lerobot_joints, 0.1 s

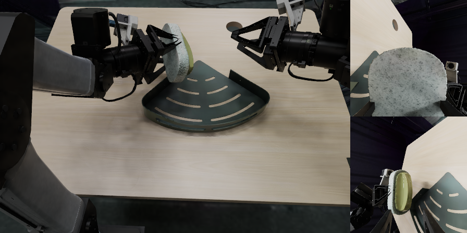R joints 32 104 56 29 -28 57, 380 27 160, 45 85 -29, 23 -42 -88, 44. L joints -2 95 38 28 51 -56, 384 169 121, 53 -79 -31, 2 -36 93, 69. Camera -47 131 555, 52 4 -85, 5 -100 -2
{"right_j1.pos": 32.4, "right_j2.pos": 103.6, "right_j3.pos": 55.7, "right_j4.pos": 28.6, "right_j5.pos": -28.3, "right_j6.pos": 56.8, "right_grip.pos": 46, "left_j1.pos": -1.9, "left_j2.pos": 95.1, "left_j3.pos": 38.5, "left_j4.pos": 27.8, "left_j5.pos": 50.6, "left_j6.pos": -56.5, "left_grip.pos": 72}

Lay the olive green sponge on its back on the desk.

{"right_j1.pos": 34.6, "right_j2.pos": 108.1, "right_j3.pos": 63.3, "right_j4.pos": 13.9, "right_j5.pos": -25.2, "right_j6.pos": 46.2, "right_grip.pos": 46, "left_j1.pos": 2.5, "left_j2.pos": 91.8, "left_j3.pos": 41.6, "left_j4.pos": 13.1, "left_j5.pos": 46.8, "left_j6.pos": -43.4, "left_grip.pos": 67}
